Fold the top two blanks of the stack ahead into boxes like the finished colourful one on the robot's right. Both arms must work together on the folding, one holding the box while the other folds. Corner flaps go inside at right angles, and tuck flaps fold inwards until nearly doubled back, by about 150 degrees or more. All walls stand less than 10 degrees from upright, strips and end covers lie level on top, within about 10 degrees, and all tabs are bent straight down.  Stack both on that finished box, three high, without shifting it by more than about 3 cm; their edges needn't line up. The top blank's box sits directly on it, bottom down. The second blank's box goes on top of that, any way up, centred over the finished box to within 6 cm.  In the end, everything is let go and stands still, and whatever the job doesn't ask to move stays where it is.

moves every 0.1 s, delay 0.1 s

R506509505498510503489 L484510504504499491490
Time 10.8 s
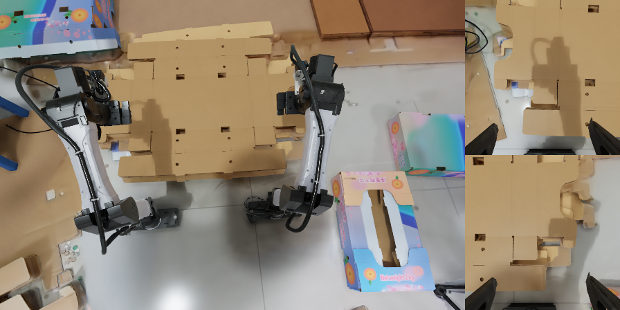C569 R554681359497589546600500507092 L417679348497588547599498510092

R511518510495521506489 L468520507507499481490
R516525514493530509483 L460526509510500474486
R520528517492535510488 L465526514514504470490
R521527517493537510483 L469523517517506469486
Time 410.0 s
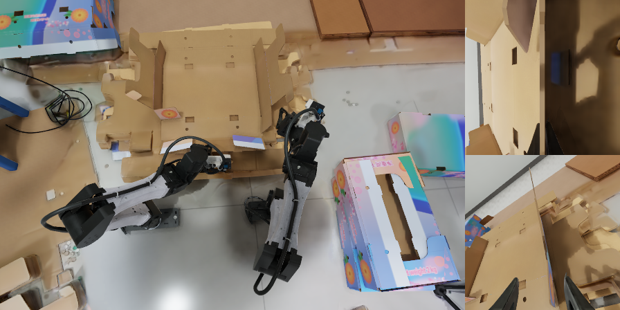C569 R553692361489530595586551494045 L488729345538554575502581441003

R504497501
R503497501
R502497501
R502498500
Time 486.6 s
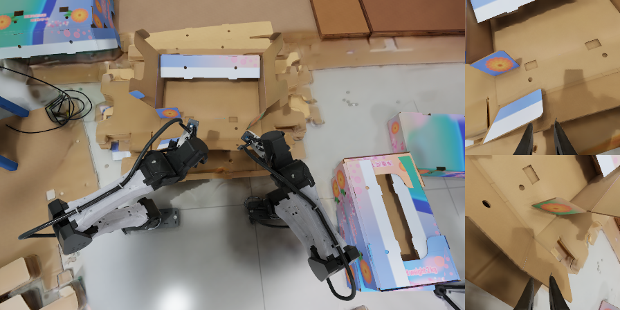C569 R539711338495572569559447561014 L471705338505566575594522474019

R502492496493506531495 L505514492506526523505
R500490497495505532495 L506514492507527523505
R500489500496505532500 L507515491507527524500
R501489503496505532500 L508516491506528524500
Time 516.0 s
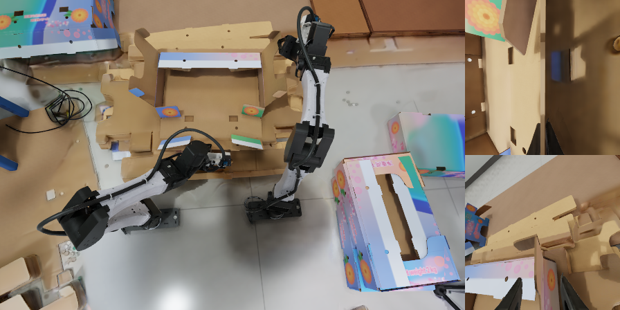C569 R552681423470549582587549503037 L487727344537562569500575433003

R501492498
R500493498
R500494498
R500494498
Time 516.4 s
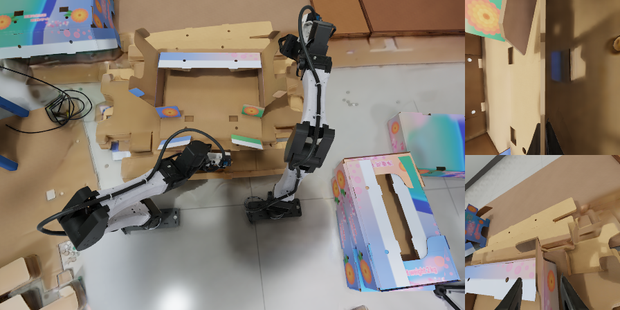C569 R552680423470548582587549504037 L487727344537562569500575433003

R500494498
R500494498
R500495499
R500497499
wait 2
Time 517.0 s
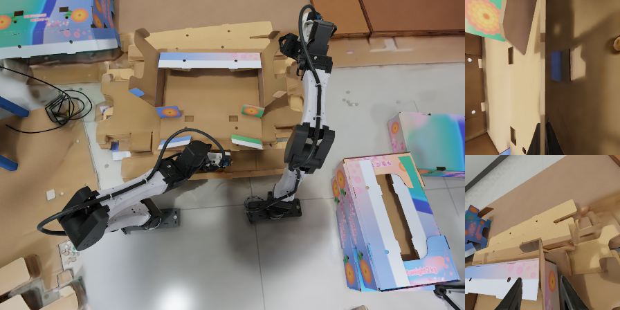C569 R552678423470547583587549504037 L487727344537562569500575433003

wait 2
R494505507
R488510514
R486516520
R484525524497501501500
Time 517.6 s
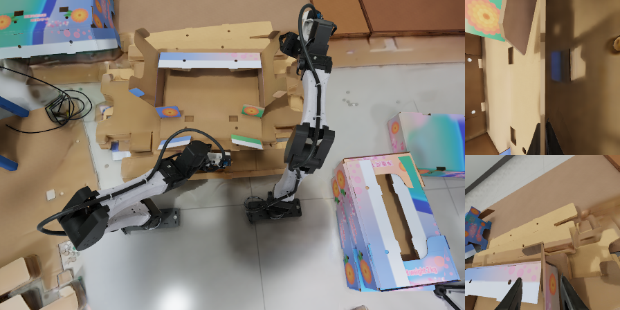C569 R551676424470545584588548506037 L487727344537562569500575433003

R486535527495501502500
R489540527493502502500
R492536522493502501500
R494526518495502501500
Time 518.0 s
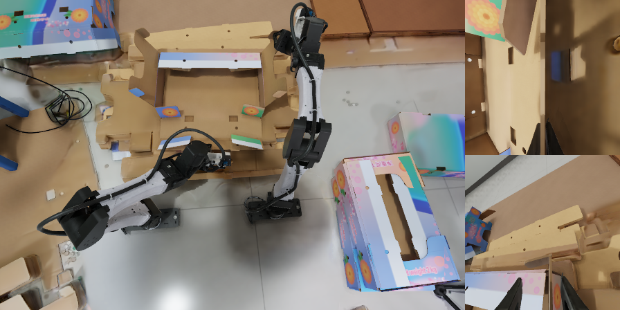C569 R547681430469545584588548507037 L487727344537562569500575433003

R496519516496502501500
R497517516496502501500
R497520516496501501500
R496524516495501501500
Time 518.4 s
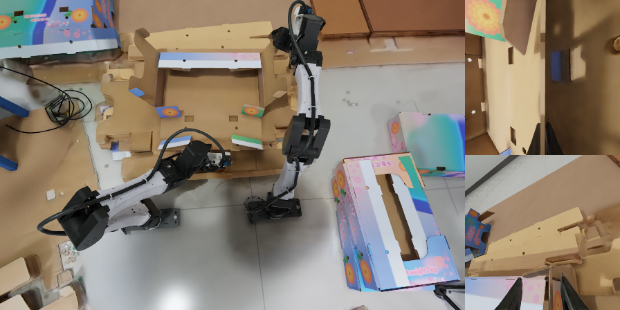C569 R547680433470543585588547507037 L487727344537562569500575433003

R496525516494501501500
R495525514494501501500
R495526510493501501500
R495526507493501501500
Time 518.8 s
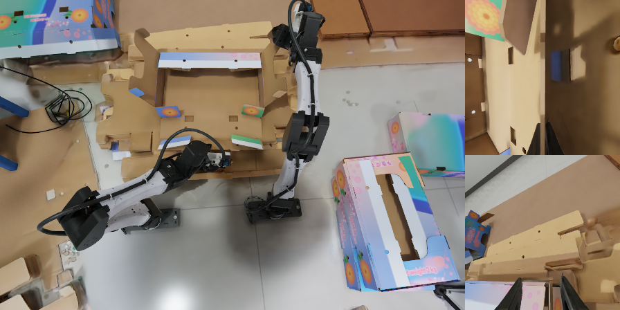C569 R547680435470543585588547507037 L487727344537562569500575433003

R496525507494501501500
R496525507494501501500
R496526507493501502500
R497523503494501501500
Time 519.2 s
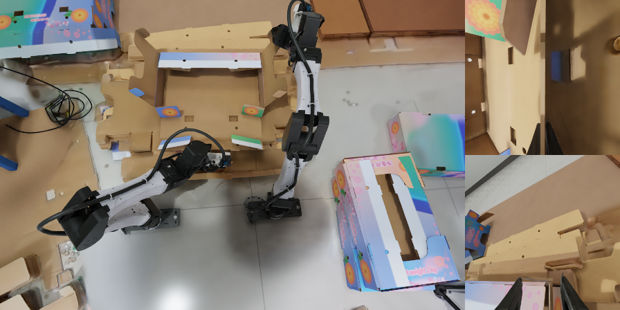C569 R547681436470544585588547507037 L487727344537562569500575433003

R498517498496501501500
R500507492
R501505491
R500498491
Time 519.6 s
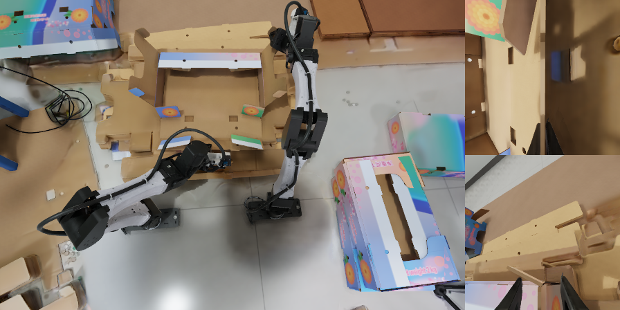C569 R546688437470548582587549503037 L487727344537562569500575433003

R501491493
R501489493
R501489493
R501489493
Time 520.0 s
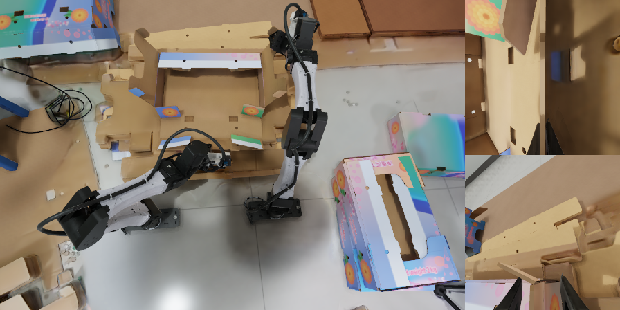C569 R546689436470549582587549502037 L487727344537562569500575433003

R501489494
R501490496
R501494498
hold
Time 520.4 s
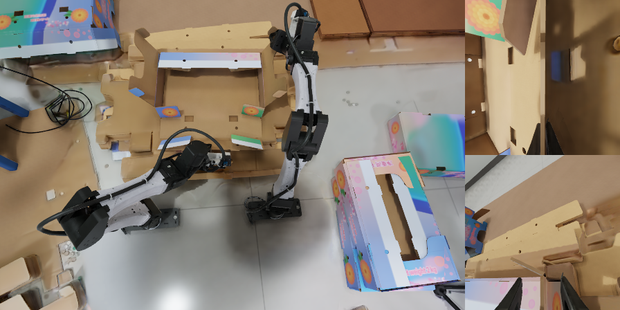C569 R546686435470547583587549504037 L487727344537562569500575433003

R500503500
R500503500
R500502500
hold
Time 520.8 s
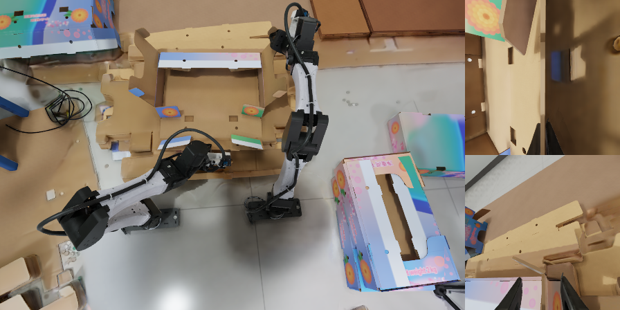C569 R546686435470547583587549504037 L487727344537562569500575433003

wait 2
R506492488
R511483476
R513476471504494496500
R515471473509487491500
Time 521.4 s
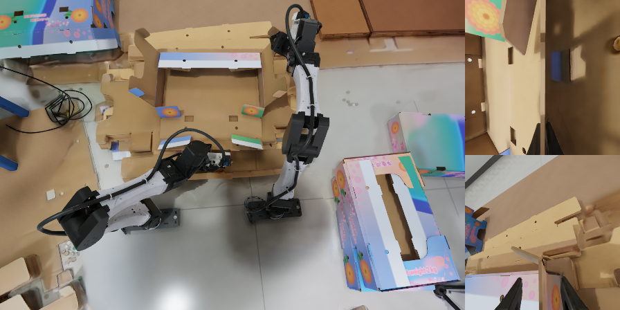C569 R547685431471548583587549503037 L487727344537562569500575433003

R512479480512481487500 L501500496500503500497
R507491485512477485500 L501500492500505501497
R502498489513475484500 L500501489500507501497
R501498491514474483500 L501501486500508501497
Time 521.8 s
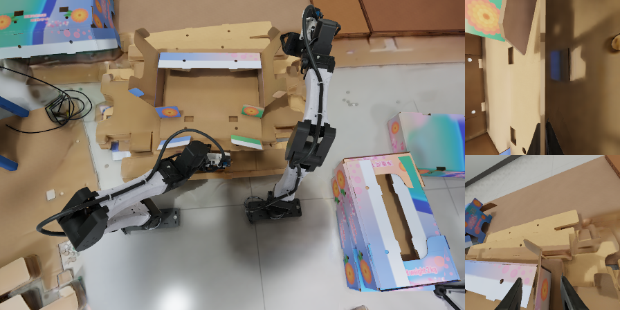C569 R554677425464542584590538520037 L487727344537562569500575434003

R501496492515473483500 L503501485500510501497
R502496493515473483500 L505501484500511501497
R503494495516473483500 L506501486500511501497
R504495497517473483500 L507501489500510501497
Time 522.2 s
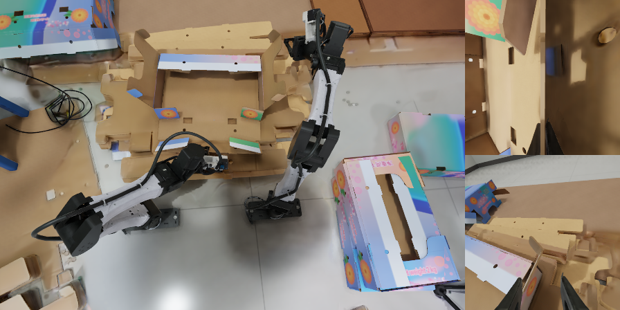C569 R556675421452538579588519544037 L485727341539561569499575434003

R504498498517473483500 L508501491500509501497
R505498498518473483500 L508501491500509501497
R505498499519473483500 L508501492500509501497
R505497499520473483500 L508501492500509501497
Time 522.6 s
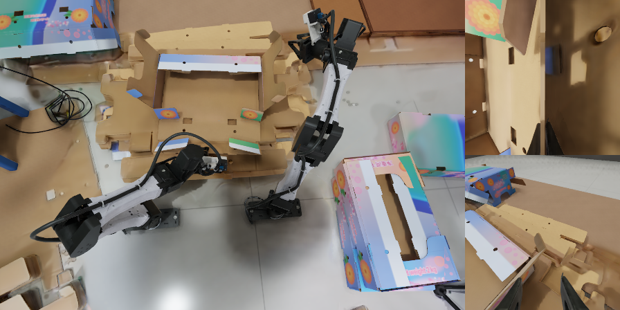C569 R558673419440537571576500565037 L485727341539561569498575434003

R498505506519476485500 L508501493499508501497
R492513513519479487500 L508501493499507501497
R491515512513485492500 L508501494499507501497
R494512508507491496500 L507501494499507501498
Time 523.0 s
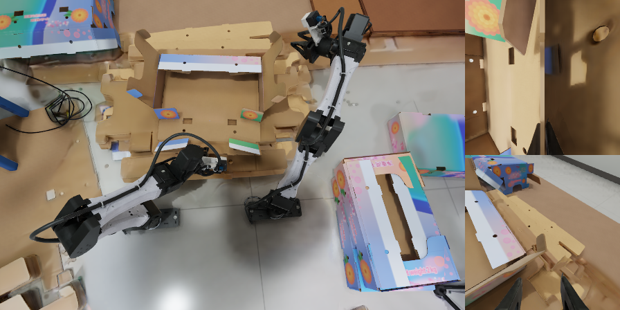C569 R559673419432536564560479577037 L485727341539561569498575434003

R494507505504494499500 L507501494499506501497
R494504504502495501500 L507501495499506501498
R494505503501496501500 L506501496500505501498
R495505504501496502500 L505501497500504501498
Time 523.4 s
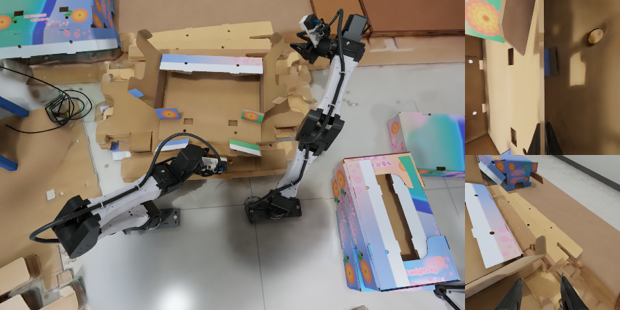C569 R559674420431536563557473578037 L486727340541562567496575434003

R496506503500497502500 L505501497500504501498
R498505503 L503501498
R499503502 L502501499
L502501499
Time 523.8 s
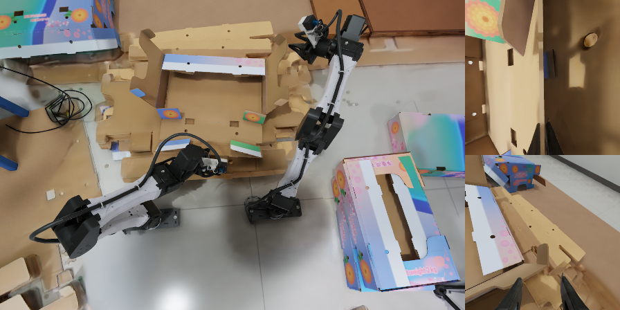C569 R558676421428535561555474580037 L486727339543562566494575434003

hold
hold
hold
hold
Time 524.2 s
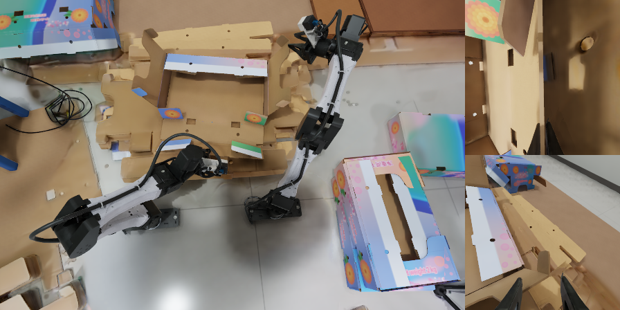C569 R558676421428534560555474580037 L487727339544562565493575434003

hold
L499499501
L499499501
L499499501
R494503505 L499499502
R488506510 L499499502
R483512513 L499499501
R482518513494501501500 L499499501
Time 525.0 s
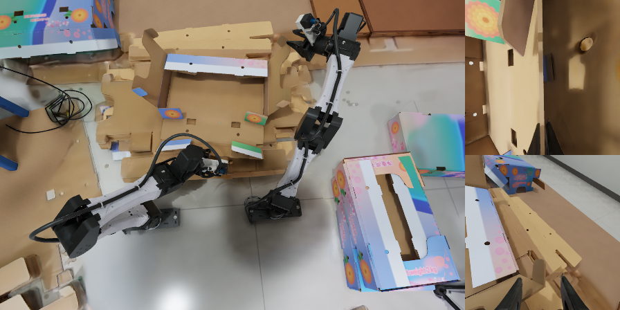C569 R555674423428532561553469579037 L487727339544562565493575434003

R485519513493502501500 L499499502
R488521514493503501500 L499499502
R493521512493503502500 L499499501
R498519503493504502500 L499499501
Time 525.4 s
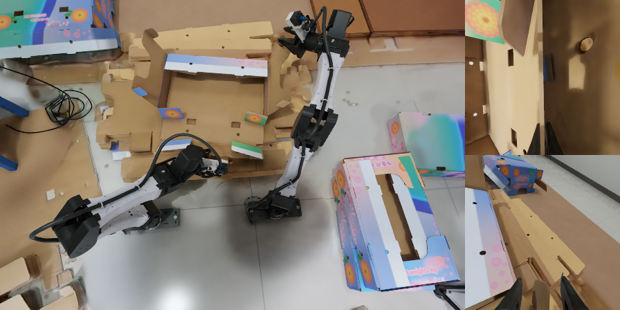C569 R548676428427532560551468580037 L487727339544562565493575434003

R501517496493503501500 L499499502
R502515493493503501500 L498500501
R502513490494503500500 L498500501
R502513488494503500500 L498501501
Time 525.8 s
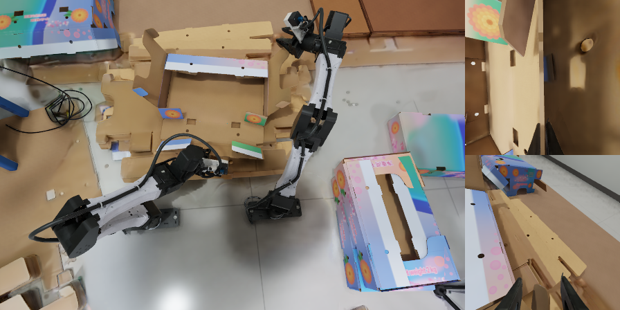C569 R548677428427532560552469579037 L487727339544561566492576435003

R502513488494503500500 L498501501
R503513492494503500500 L498501501
R504512494494503500500 L498502501
R504512494494503500500 L498501501
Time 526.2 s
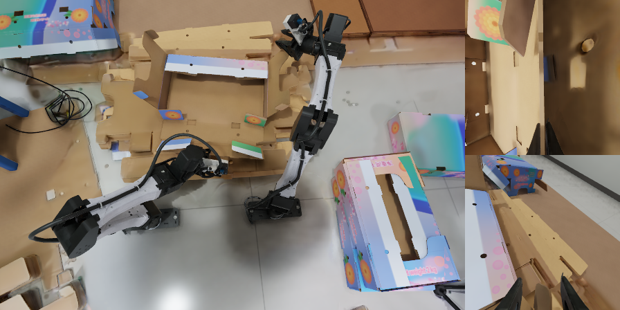C569 R547678426427532560552469579037 L487727339544561566492576435003

R504512495494503500500 L498501501
R504512495494503500500 L498501501
R503511496495502501500 L498501501
R502509501496501501500 L498501501
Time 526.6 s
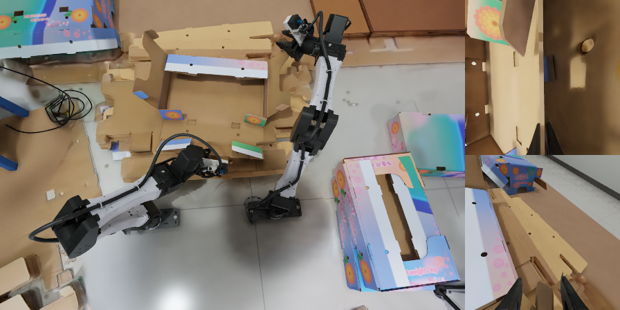C569 R548678425428533561553470579037 L487727339544561566492576435003

R501508505496501501500 L498501501
R500507506497500501500 L498501501
R500507506 L499501501
R500506507 L499501501
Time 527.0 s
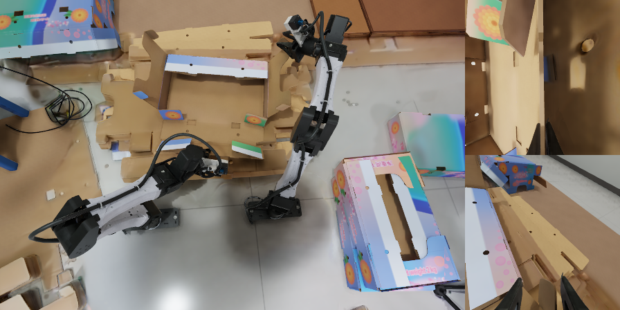C569 R548678425429534561554472579037 L487727339544561566492575435003

R500506507 L498501501
R500506507 L498501501
R500506507
R500506506
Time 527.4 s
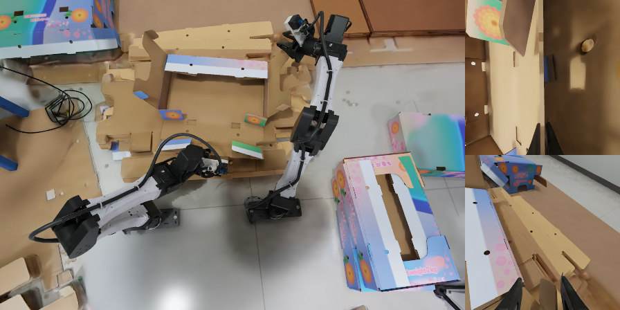C569 R548679425428534561555473579037 L487727339544561566492575435003

R500506505
R500506504
R500506504
R501506504
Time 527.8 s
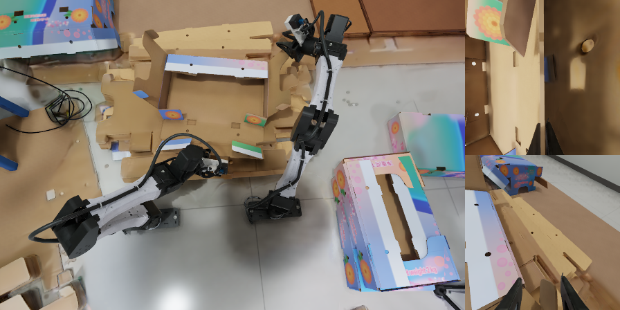C569 R548679425427534560554475580037 L487726339544561566493575435003

R501506504
R501506503
R501506503
R500506503
R501506503
R501506503
R500505503
R501500502496502502496
R502495501492504505500
R505493500489506508493
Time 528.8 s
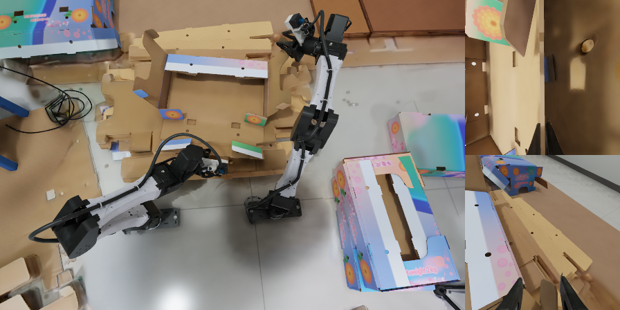C569 R548679426427534560555477580035 L487727339544561566493575435003

R509490499488507509495
R511488498489507510493
R512485497491507509495
R510483495493506509500
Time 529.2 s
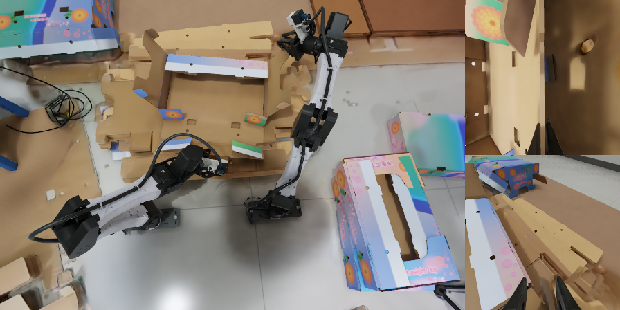C569 R549680427428536559560492579027 L488727339544561565493575435003

R511481494493505509495
R512479493493505509495
R511478492494505509500
R508478491497504507500
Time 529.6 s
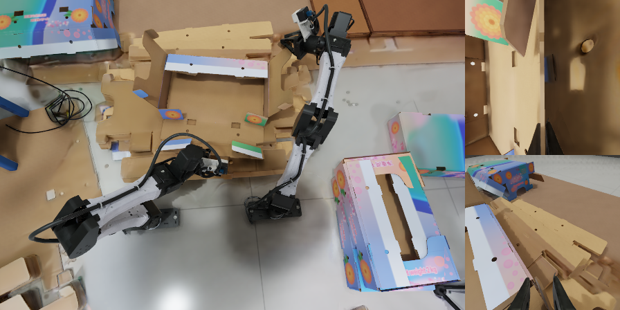C569 R552681427428537559565504576021 L487727339545561565493575434003

R504477491499502505500
R502477491501501504500
R502477491502500503500
R502478491503500503500
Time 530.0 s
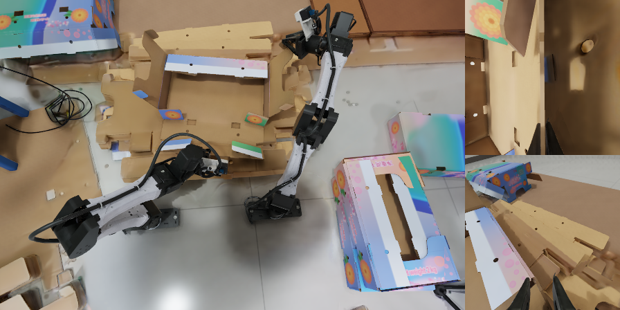C569 R553681427429538559566510574021 L487727339545561565493575434003

R502478492503500503500
R502478492504500502500
R500479493504499501500
R498481493504499500500
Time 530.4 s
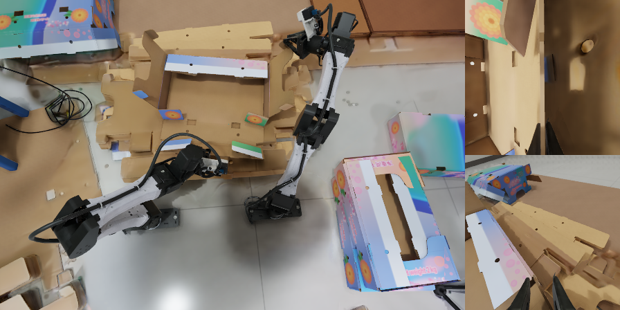C569 R554680427428537559567513573021 L487727339545561565493575434003

R497482495505499499500
R498488496504500499500
R499490497503500499500
R499496497
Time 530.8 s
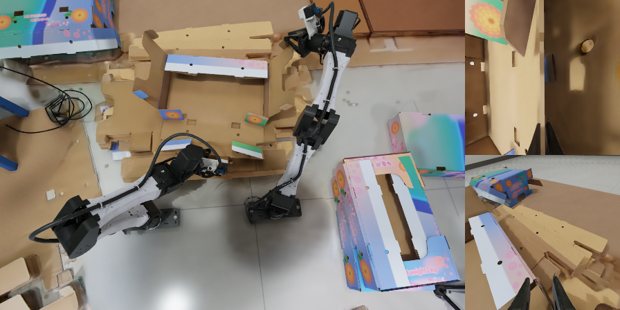C569 R554676426428535560566509574021 L487727339545561565493575434003

R500502499
R500505501
R500505501
R501505501
R501505501
R501504501
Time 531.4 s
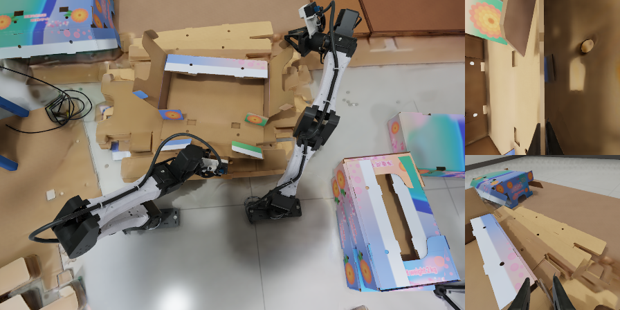C569 R553674425428534560566509575021 L487727339545561565493575434003

R501504501
R501504501
R501504501
R501503501
hold
